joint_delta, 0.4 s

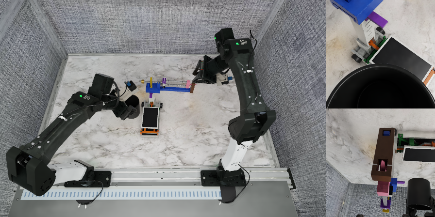R joints 8 107 122 -89 -31 108, 362 -166 280, 17 53 -83, -98 13 -12, 35. L joints -24 74 62 -43 20 23, 279 113 193, 37 -55 -75, -82 -57 1, 77. Camera -144 -15 923, 48 -2 -87, -1 -100 2

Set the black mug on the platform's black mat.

R500500500500500500499 L410510498573484460459
